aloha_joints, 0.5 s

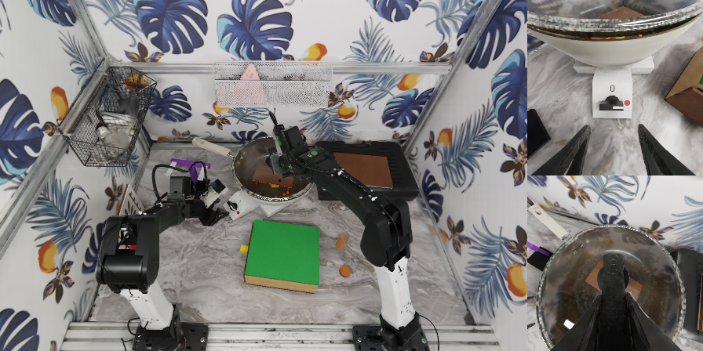R joints 35 123 115 -37 10 9, 503 -1 203, 67 25 -70, 35 -94 0, 32. L joints 4 100 52 -7 39 41, 395 198 75, 45 -62 -64, -81 -59 0, 60. Camera -122 54 902, 62 0 -78, 0 -100 1
[0.062, 1.748, 0.916, -0.117, 0.673, 0.721, 0.64, 0.617, 2.143, 2.011, -0.642, 0.179, 0.164, 0.34]

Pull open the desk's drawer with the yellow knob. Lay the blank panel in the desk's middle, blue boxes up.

[0.028, 1.685, 0.927, -0.338, 0.609, 0.838, 0.64, 0.619, 2.141, 2.001, -0.640, 0.188, 0.163, 0.70]
